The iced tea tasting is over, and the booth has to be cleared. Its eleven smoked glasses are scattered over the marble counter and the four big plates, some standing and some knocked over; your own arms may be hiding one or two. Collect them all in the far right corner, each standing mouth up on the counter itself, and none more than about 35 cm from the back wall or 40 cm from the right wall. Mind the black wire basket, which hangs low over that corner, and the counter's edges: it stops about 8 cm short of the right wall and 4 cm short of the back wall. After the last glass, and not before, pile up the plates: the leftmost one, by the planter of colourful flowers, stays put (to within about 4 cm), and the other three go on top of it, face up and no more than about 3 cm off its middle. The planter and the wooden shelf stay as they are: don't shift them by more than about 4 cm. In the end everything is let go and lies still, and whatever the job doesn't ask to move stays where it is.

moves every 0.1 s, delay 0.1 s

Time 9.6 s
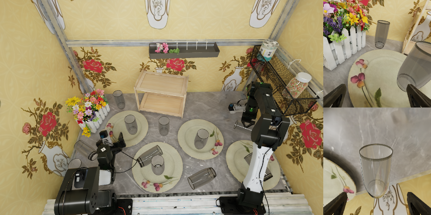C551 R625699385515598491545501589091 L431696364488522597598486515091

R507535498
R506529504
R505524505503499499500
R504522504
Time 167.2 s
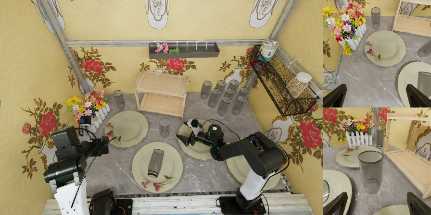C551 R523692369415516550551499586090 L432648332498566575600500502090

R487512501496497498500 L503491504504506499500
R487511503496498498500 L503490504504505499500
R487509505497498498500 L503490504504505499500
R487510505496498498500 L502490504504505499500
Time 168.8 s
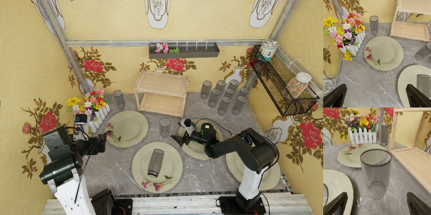C551 R517696371414519547548501588090 L431644332502562579600499498090

hold
L498499501
L498499500
L499499500
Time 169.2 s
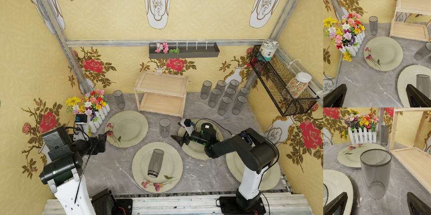C551 R517696371414519547548501588090 L431644333502561579600499498090

hold
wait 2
R490502505
R480504509
R472505514
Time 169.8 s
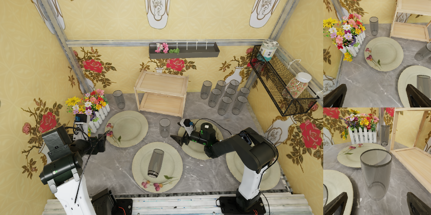C551 R514697372413519546547501588090 L430644333502561579600499498090

R474505514
R483503512
R487504511
R489504509
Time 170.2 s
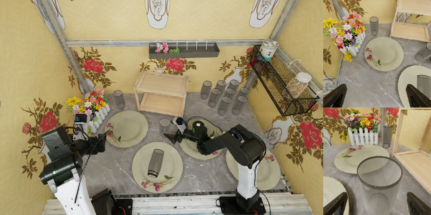C551 R506698375413518545546500589090 L430644333501561579600499499090

R488504508
R493504505
R494504504
R495504505
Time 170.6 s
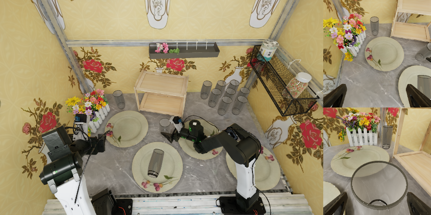C551 R503699377413518546547500588090 L430644333501561579600500499090

R493503505
R493503505
R493504505
R495504504
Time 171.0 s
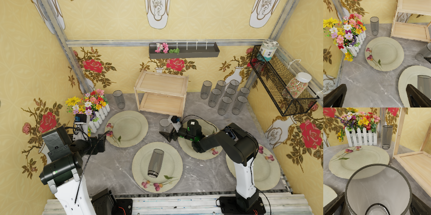C551 R501699379413518546547500588090 L430644333501561579600500499090

R497503502
R499502501
hold
hold
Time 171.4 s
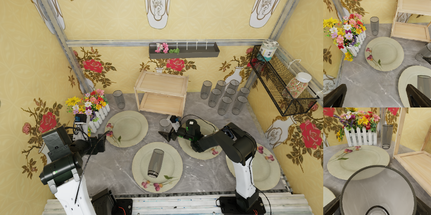C551 R500700379413519546547500588090 L430644333501561579600499499090

hold
R500501500499501500460
R500501500499500500460
R500500500500500500460
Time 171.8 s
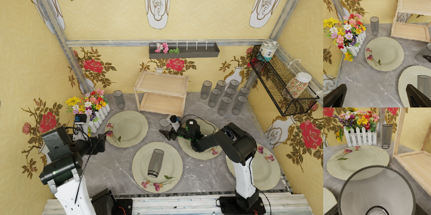C551 R500700379414519547548501588064 L430644333501561579600499499090

R500500500500500500460
R500500500500500500460
R500500500500500500460
R500485500
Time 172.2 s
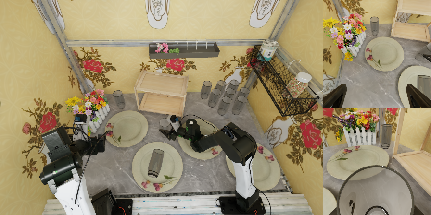C551 R500700379414519547548501588064 L430644333501561579600499499090

R500471500
R500472499
R501473499
R499473500504500502490
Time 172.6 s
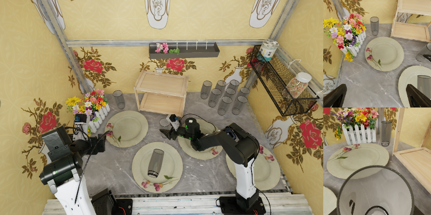C551 R500700379415524546548503588064 L430644333501561579600499499090

R499473501505500503490
R499473501505500504490
R499473501506499504490
R499473502506499504490
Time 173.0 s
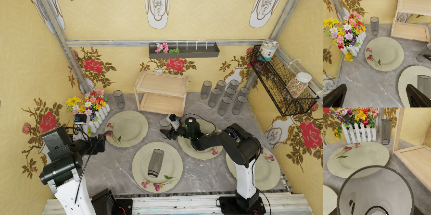C551 R500699379415525546548504587064 L430644333501561579600499499090

R498475502506499504490
R498481502505499503490
R498489502504499502490
R499495501503499502490
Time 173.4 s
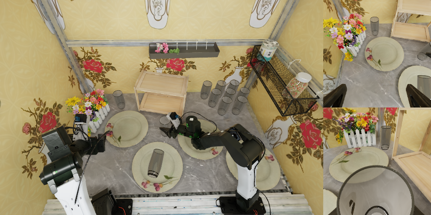C551 R500694379414522547548502588064 L430644333501561579600499499090

R499497500
R500497500
hold
R501502500
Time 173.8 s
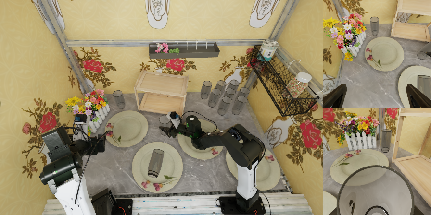C551 R500692379413519546547501588064 L430644333501561579600499499090

R500503500
R500504500
R500505500
R501505500
R501505500
R512498507499506499490
R524491514499512500490
R533485518499516500490
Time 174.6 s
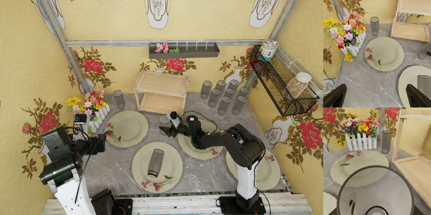C551 R500692380414518547548500588064 L430644333501561579600499499090

R543480522499520501490
R546479522499522501490
R541485519498520501490
R543494516496520501490
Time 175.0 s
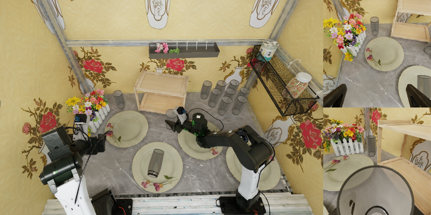C551 R512684387424515563563499577064 L430644333501561579600499499090

R546500516495521501490
R549502516495521501490
R551500517496522501490
R552499516496521501490
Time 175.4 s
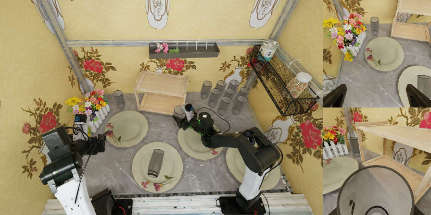C551 R524683392436516575576501565064 L430644333501561579600499499090

R551499515497521501490
R550500517497520502490
R548502520497520501490
R548503522497520501490
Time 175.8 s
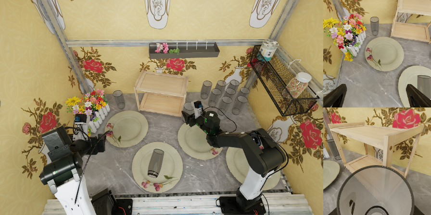C551 R538682398450516585587502550064 L430644333501561579600499499090

R537503516497516501490
R536503519498515501490
R536503522498515501490
R541503528498516500490
